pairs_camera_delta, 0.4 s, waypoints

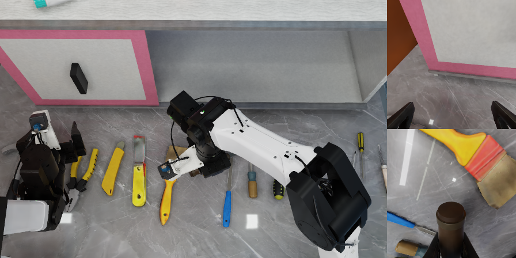R 34 87 866, 0 42 91, -40 -83 38, 25. L -342 2 876, -21 -69 69, 98 -15 15, 96. Camera 879, -1 -42 -91

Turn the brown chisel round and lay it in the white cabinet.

R: position x=-2 y=+3 z=+13 rotation rx=+0.0 ry=-13.3 rz=-30.0 grip=-18 | L: position x=+0 y=+0 z=+0
